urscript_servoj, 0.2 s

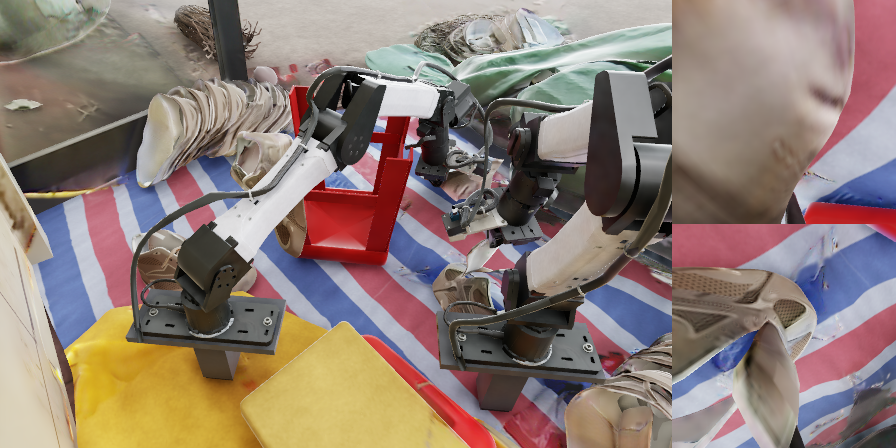R joints -1 67 29 -38 -6 -107, 205 -218 174, 25 10 -96, 92 28 27, 4. L joints -39 157 136 -50 -2 68, 465 -145 114, 29 -19 -94, -91 27 -33, 9. Camera -415 0 734, 75 7 -66, 10 -100 0
servoj([-0.0152, 1.1656, 0.4978, -0.6579, -0.0983, -1.8723]) # right
rq_move(244) # right
servoj([-0.6840, 2.7442, 2.3793, -0.8644, -0.0271, 1.1910]) # left
rq_move(229) # left

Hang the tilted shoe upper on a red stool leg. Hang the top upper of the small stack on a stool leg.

servoj([-0.0144, 1.1449, 0.5373, -0.6534, -0.1079, -1.8776]) # right
rq_move(255) # right
servoj([-0.6905, 2.7416, 2.3664, -0.8433, -0.0298, 1.2019]) # left
rq_move(255) # left
